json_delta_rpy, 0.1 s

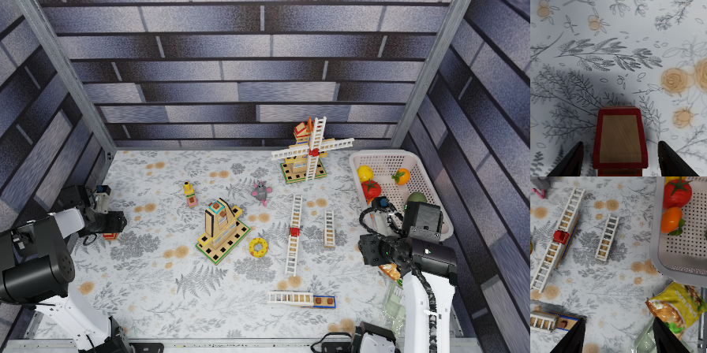R 216 -326 204, 56 10 -83, 17 -99 0, 58. L 386 444 22, 50 1 -87, 3 -100 0, 66. Camera -120 -59 874, 64 0 -77, 0 -100 0

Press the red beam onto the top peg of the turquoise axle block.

{"left": {"position": {"x": 0.1, "y": 0.2, "z": -0.3}, "rotation": {"roll": 0.1, "pitch": -0.2, "yaw": 0.1}, "grip": 0.27}}
